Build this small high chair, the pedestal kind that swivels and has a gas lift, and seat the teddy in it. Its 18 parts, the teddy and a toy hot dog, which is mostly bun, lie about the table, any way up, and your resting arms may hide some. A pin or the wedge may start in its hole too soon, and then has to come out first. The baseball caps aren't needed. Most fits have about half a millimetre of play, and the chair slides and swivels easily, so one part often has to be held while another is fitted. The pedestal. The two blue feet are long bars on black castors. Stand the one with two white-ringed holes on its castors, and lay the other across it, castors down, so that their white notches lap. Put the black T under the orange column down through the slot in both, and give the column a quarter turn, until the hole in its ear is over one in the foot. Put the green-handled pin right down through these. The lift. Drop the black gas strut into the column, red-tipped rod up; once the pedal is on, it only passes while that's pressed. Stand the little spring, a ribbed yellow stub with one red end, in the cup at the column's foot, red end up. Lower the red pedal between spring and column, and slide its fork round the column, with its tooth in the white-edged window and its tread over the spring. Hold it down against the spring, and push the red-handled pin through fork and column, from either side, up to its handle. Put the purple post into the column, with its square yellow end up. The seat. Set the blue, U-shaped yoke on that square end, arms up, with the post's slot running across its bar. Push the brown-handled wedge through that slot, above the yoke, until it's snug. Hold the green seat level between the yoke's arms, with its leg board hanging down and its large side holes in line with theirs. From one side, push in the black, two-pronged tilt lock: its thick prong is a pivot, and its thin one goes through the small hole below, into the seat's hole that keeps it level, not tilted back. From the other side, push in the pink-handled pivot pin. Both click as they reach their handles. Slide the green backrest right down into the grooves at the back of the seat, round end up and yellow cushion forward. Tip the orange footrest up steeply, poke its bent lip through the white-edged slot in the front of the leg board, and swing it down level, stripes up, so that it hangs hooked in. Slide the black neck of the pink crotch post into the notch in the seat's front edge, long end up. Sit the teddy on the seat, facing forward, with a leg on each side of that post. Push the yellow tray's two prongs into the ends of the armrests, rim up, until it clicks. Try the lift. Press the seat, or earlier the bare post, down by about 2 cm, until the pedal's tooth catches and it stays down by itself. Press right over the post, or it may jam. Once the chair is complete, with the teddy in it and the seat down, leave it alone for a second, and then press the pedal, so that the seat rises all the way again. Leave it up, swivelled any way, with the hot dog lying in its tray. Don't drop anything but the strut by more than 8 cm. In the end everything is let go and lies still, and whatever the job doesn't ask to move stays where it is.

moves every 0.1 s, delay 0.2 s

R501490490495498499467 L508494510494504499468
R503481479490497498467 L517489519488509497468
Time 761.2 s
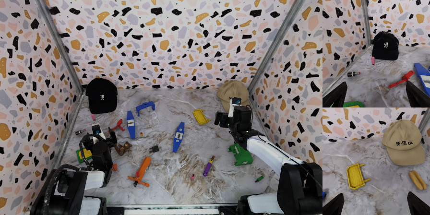C549 R588675395506550587599504490092 L429680373463513592593504537092

R503476466486496498484 L521485521484511496483
R504473459485495498500 L524493517479512495500
R504485459484495498500 L520511507477510496500
R504498455481495498500 L519518499475510497500
R503503451480495498500 L517514493476509496500
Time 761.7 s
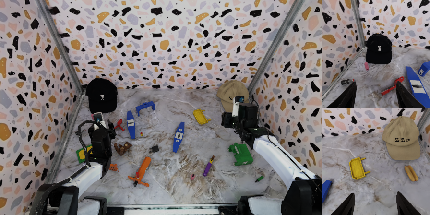C549 R589667385504561579600502494060 L435673380473529592596506526061

R503500451481496499500 L517504493480509496500
R503494449483496500500 L517496489481508495500
R502493448484496500500 L517497484480508494500
R502495449485496500500 L516498482481507494500
R501495448485497500500 L516495473479508494500
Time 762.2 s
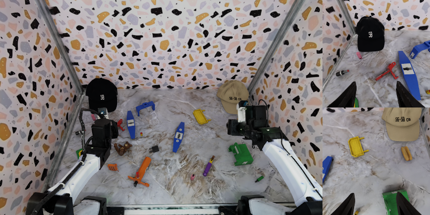C549 R590667370502575566600500497060 L440672378482549585598507517061

R502494447485497500500 L517494465476508493500
R502495461489498501500 L517490457475508493500
R501497474493498501500 L515491455476506493500
R500499486496499500500 L512497456478505494500
R499498492 L508503466483503495500
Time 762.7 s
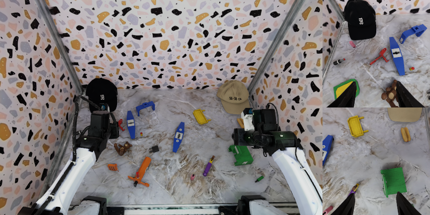C549 R591666355500583556600500499060 L445666369493569572600503507061

R499496494 L506501471486503496500
R500496495 L505497475489502497500
R500495496 L504490479492502497500
R499495498 L503490482494501498500
R499496500 L503491484496501498500
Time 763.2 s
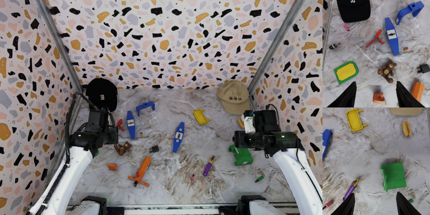C549 R591666353500585553600500499060 L446666359497581559600501503061

L503492486496501498500
L503491487497501498500
L503490489497501498500
L503490490498500498500
L503492492
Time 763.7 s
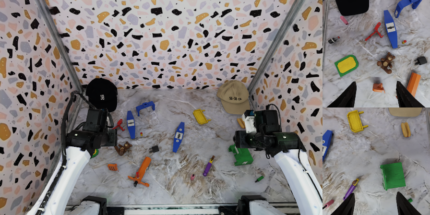C549 R591665352500584554600500500060 L446665355499584554600500502061

L503493495
L502494496
L502493498
L502493499
L502492499
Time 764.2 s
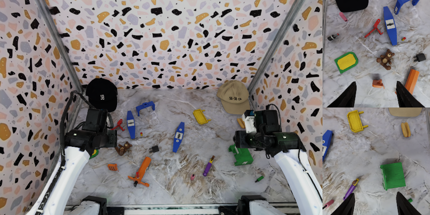C549 R591665352500584554600500500060 L447665353499585552600500502061

L502493499
L501496499
hold
hold
hold
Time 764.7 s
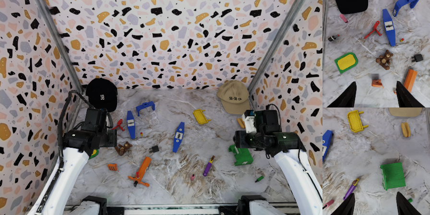C549 R591665352500584554600500500060 L447663353500585553600499502061

hold
R489502510497504504507
R478503520494508507507
R478502519494509507500
R477506519493510506500
R476507517493511505500
R471506520494511504500
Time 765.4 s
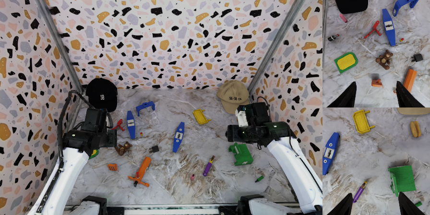C549 R582667360496588547600507496066 L447663352500585553600499502061

R469511519493511503500
R470514516492511502500
R470514515493511501500
R469515513494511500500
R469518511494511499500
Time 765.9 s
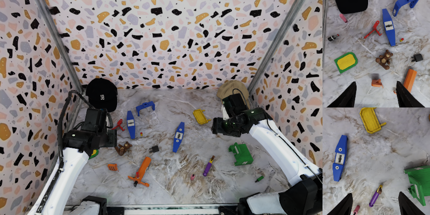C549 R568670368494591540599511490066 L447663352500585553600499502061

R470518510494511498500
R470519508495511498500
R470521506495510497500
R471522504496510497500
R471523503496510496500
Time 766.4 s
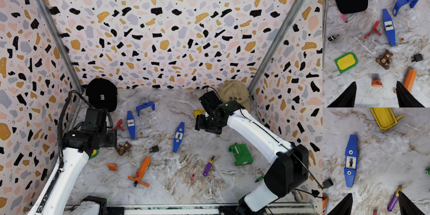C549 R553677372496594533598510482066 L447663352500585553600499502061

R471525501497510496500
R471524501497509496500
R472527499498509496500
R474526499499509496500
R478525498499508495500
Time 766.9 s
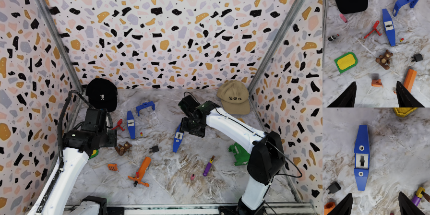C549 R538687373499596528597507476066 L447663352500585553600499502061

R484519500500507495500
R490517501501506496500
R495516500501505496500
R497516499500503495500
R497516498500503495500
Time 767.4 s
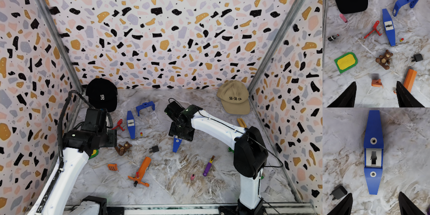C549 R528695372502597526596505472066 L447663352500585553600499502061

R498515498500502495500
R499512499501502495500
R500511500501502496500
R500511500500502495500
R500512499500502495500
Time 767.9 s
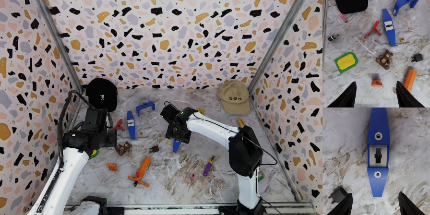C549 R526698372503597525596504472066 L447663352500585553600499502061

R502509499500502495500
R504507498500502495500
R506505499501502496500
R506505499501502496500
R507506499501502495500
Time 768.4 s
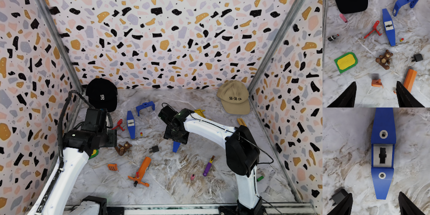C549 R524700372503597525596505472066 L447663352500585553600499502061

R507506498500502495500
R507506498500501496500
R505505498499501497500
R505505498
R504505497
R503504497
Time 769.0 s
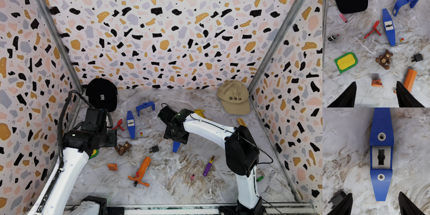C549 R525700373506596527596503471066 L447663352500585553600499502061

R503502497
R502501498
R502501498
hold
hold
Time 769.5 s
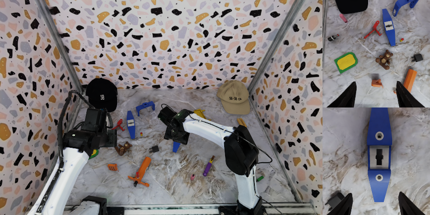C549 R525701372507596526595501470066 L447663353500585553600499502061

hold
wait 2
R501509504
R503516508501501501500
R502517508
R500517510
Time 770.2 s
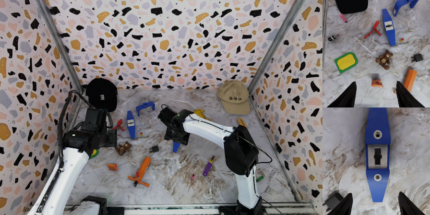C549 R526703371508597525595500470066 L447663353500585553600499502061

R499513512502500502500
R498512512502500502500
R498511511
R498508509
R499507508
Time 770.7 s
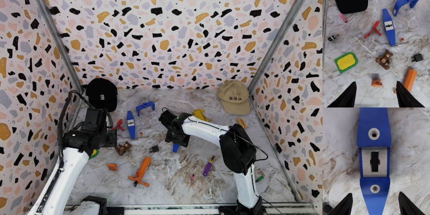C549 R527709373509597524595499469066 L447663353500585553600499502061

R499507507
R499508507
R500509507
R499507508
R498504507
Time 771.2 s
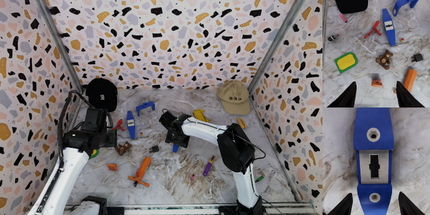C549 R528713373509597524595499469066 L447663353500585553600499502061

R498501507
R498500506
R498500505
R498500505
R499500504
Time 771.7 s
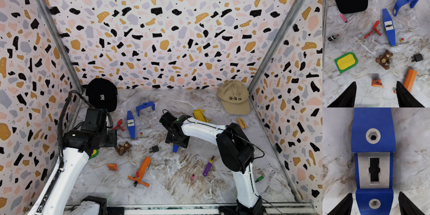C549 R527713374508597525595500469066 L447663353500585553600499502061

R499500503
hold
hold
hold
hold
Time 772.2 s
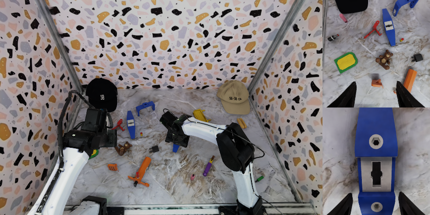C549 R527713375507596526595501470066 L447663353500585553600499502061

hold
R499500499499500500463
R499500499499500500463
R499499499500500500481
R498499500500500501487
R499499500500500501487
R498499500500500501487
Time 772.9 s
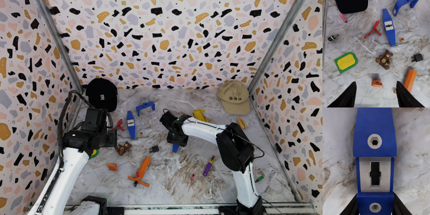C549 R528713375508596526595500470044 L447663353500585553600499502061

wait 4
R499489499500500500490
R500480499499499500490
R492473500499492500490
R485468502500485500490
R480472508503480500490
R479477513506480501490
R480481514508483501490
R483485513508487501490
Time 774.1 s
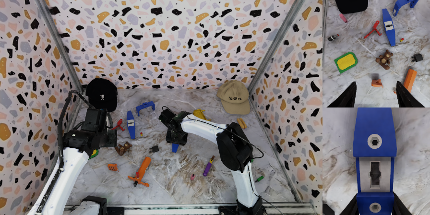C549 R524711373504598518599498485044 L447663353500585553600499502061

R484486515509490502490
R485487515509492502490
R485489515509493503490
R484491514508493503490
R484493513508493503490
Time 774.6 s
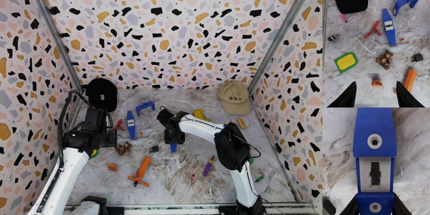C549 R522711374503598520600498494044 L447663353500585553600499502061

R486492512507495502490
R488491510507496502490
R490490508506497502490
R491489507505497502490
R492489507505497502490
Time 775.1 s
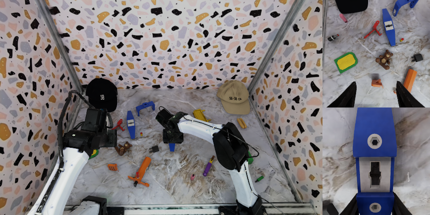C549 R520712376501598522600499498044 L447663353500585553600499502061

R492489507505497502490
R492489507505498502490
R493490507505499502490
R494490508505500502490
R496490509505501502490
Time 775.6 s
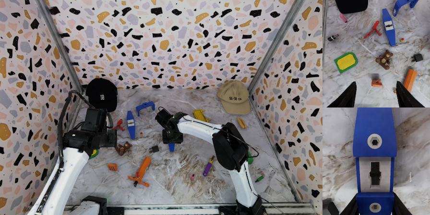C549 R519712375501597522600499501044 L447663353500585553600499502061

R498491509504501502490
R500492507504502501490
R501494505503501500490
R501495503
R502495503
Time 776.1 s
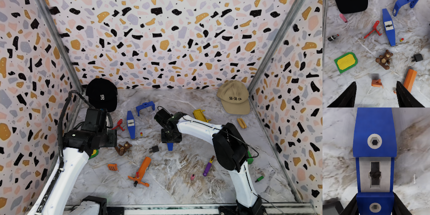C549 R517711377499597525600501501044 L447663353500585553600499502061

R501495502
R501495502
R500496501
R500496501
R499496500
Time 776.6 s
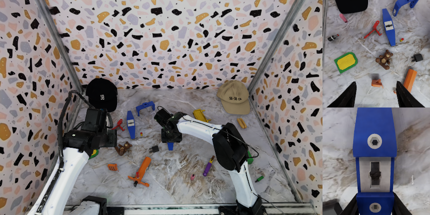C549 R518711377500597526600500501044 L447663353500585553600499502061

R499496500
R499496500
R500496501
R500497500
R500497500
R500497500
R500498500
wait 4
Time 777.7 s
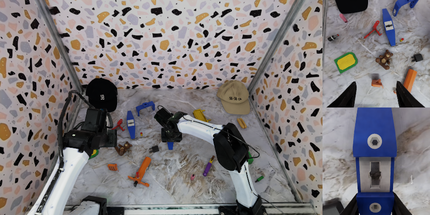C549 R517710377499596526600500501044 L447663353500585553600499502061

R501503501
R502506502
R503507503
R502510502
R502513501
R503515500
R504516499
R505516498
R507516497497501498490
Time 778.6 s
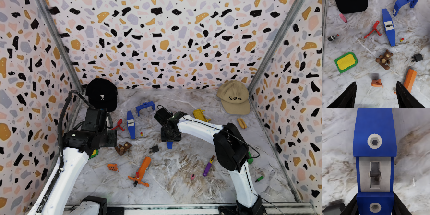C549 R516709379497596529600502501044 L447663353500585553600499502061

R507516496497501497490
R507516496497501497490
R507516496497501497490
R507516497497501497490
R505513498498500498490
R503510499
R502509500
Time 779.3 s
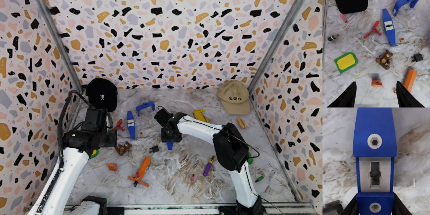C549 R517711378498596528600501501044 L447663353500585553600499502061

R501507499
R500506499
R501505499
R501503499
hold
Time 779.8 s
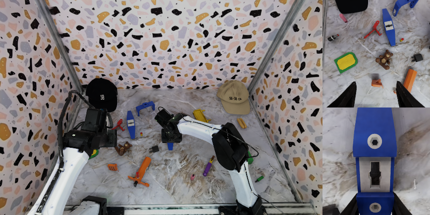C549 R518713378499596527600501501044 L447663353500585553600499502061

hold
hold
R500500500500500500520
R500500500500500500520
R500500498499500500515
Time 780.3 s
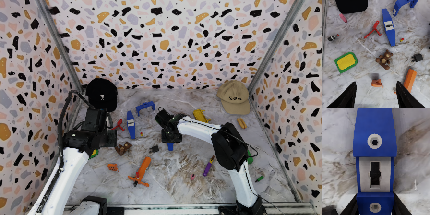C549 R517713379499596529600501501055 L447663353500585553600499502061

R502502494496500499500
R502502492496500499500
R502502493496500499500
R500492489496498499500 L504503514497498499507
R498482485496496500500 L509506528494495497507
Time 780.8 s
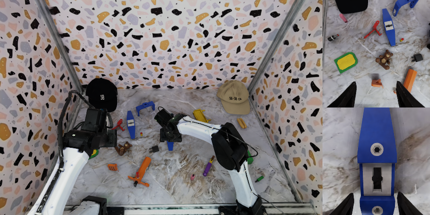C549 R517713380499595530600501500063 L447663353500585553600499502061

R497481487497496500500 L509502528495495497500
R504471491499492503500 L511504532496495497500
R511463496500489506500 L511504531497494497500
R516458497501485507500 L513502536498494497500
R526462497502484507500 L515510539497494498500
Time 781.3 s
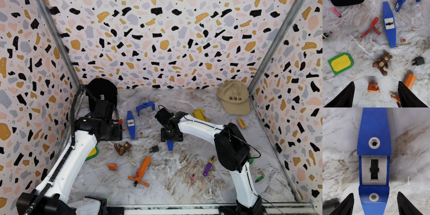C549 R518706378497596529600502506063 L451668362499590543600497507067

R530469496503482506500 L514515537496494498500
R528476494504481506500 L513515535496494499500
R523478495506480507500 L512517534497494499500
R520477497509480507500 L513520533497494500500
R518478497510481507500 L512521531497494500500
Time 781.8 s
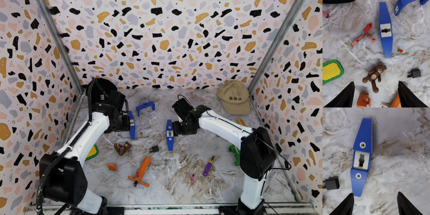C549 R533690378484593533597508523063 L457678377499594534599496513067

R518479497511481506500 L512524530496494500500
R518481496512481506500 L511526529497494501500
R516484495513482505500 L510527526497495501500
R515485494514482505500 L509528521497496501500
R512486495514483504500 L507526518498497502500
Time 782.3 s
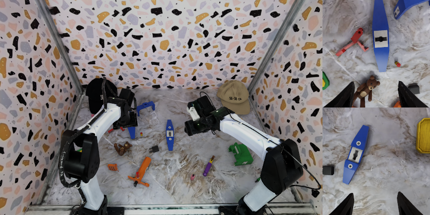C549 R545682376474587541591508541063 L463691387498596526598498518067

R509487496513484504500 L505522515499497502500
R505490497511486503500 L504516513
R503493497509489503500 L502507509
R503496496508491503500 L500501507
R503497496507493503500 L500498505
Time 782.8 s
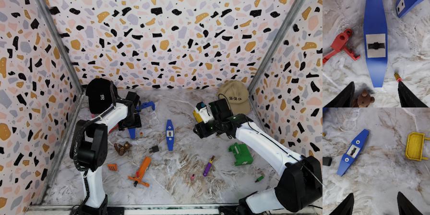C549 R551677374467581548585503552063 L465699391497597523598499520067

R502497497507494503500 L499498504
R500496498506494503500 L499499503
R500497498506494503500 L499499503
R501497498506495503500
R500498497505495503500
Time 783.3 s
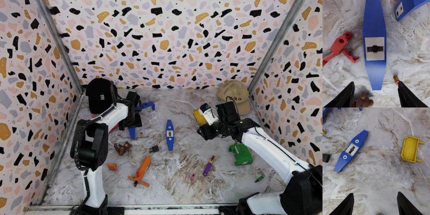C549 R555676373466578552583500555063 L465699392496597525598498520067

R497498498504496503500 L499501498
R494499499503496504500 L499501498
R493501500502496504500 L499500498
R494501500501497503500
R494500500501497503500
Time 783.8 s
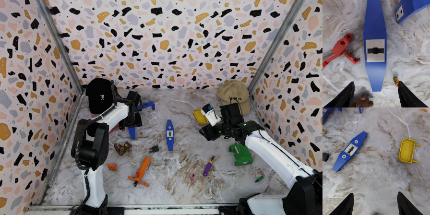C549 R556675373465576554582498557063 L465699392495597525598500521067

R494501500501497503500
R495501500501497503500
R496501499
R498499500
hold
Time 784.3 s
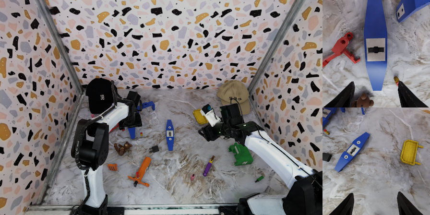C549 R555676372462575553581500558063 L464699392495597525598500521067

hold
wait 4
L499509503
L498517506
L498518506
L499520505
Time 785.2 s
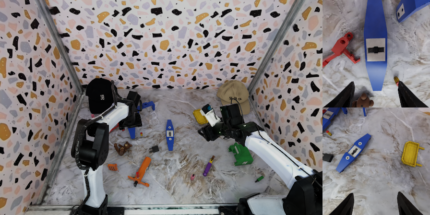C549 R554675373461575554581500559063 L465700392495597525598500521067

L498519503
L498520502
L497520501
L497516500
L496515500499501500500
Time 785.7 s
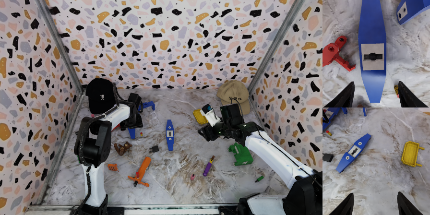C549 R554675373461575554581500559063 L465705394495597525598500521067

L496514499
L496516499
L497517498
L497514497
L497511497
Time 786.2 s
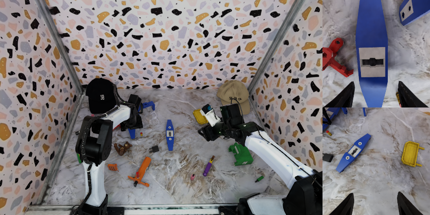C549 R554675373461575554581500559063 L465708396495597525598500521067

L497508497
L497508497
L497508496
L497508496
L498507496
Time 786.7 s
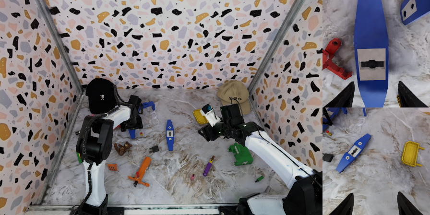C549 R554675373461575554581500559063 L465709396495597526598500520067

L499504498
L501502499
hold
hold
hold
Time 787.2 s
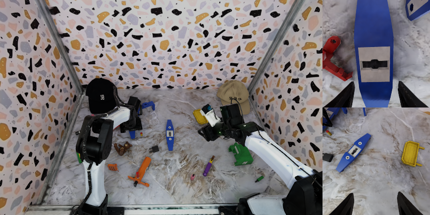C549 R554675372461575554581500559063 L464711395495597525598500520067

hold
L500500499499499500463
L500500500499499500463
L500500500499499500481
L500500500499500500487
L500500500499500500487
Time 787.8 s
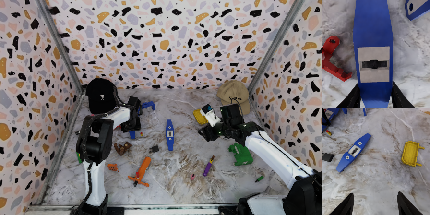C549 R554675372461575554581500559063 L464711395495597525598500520044

L500500500499500500487
hold
hold
hold
hold
hold
